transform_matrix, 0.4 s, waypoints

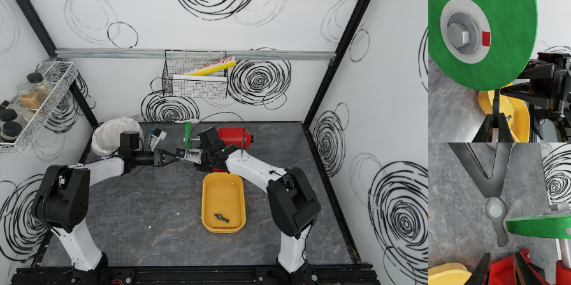R 396 2 156, 48 48 -74, 87 -14 48, 27. L 391 83 167, 20 -94 -28, -54 -35 77, 8. Camera -133 -55 883, 64 -1 -76, -1 -100 1
right matrix: -0.127 0.868 0.480 0.396 0.869 -0.136 0.475 0.002 0.478 0.478 -0.737 0.156; gripper: 0.027
left matrix: 0.820 -0.536 0.201 0.391 0.003 -0.346 -0.938 0.083 0.572 0.770 -0.282 0.167; gripper: 0.008

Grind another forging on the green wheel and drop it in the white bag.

right matrix: 0.079 0.944 0.319 0.320 0.919 -0.193 0.343 -0.040 0.386 0.266 -0.883 0.123; gripper: 0.028
left matrix: 0.848 -0.435 0.304 0.369 0.056 -0.497 -0.866 0.136 0.528 0.751 -0.397 0.196; gripper: 0.000
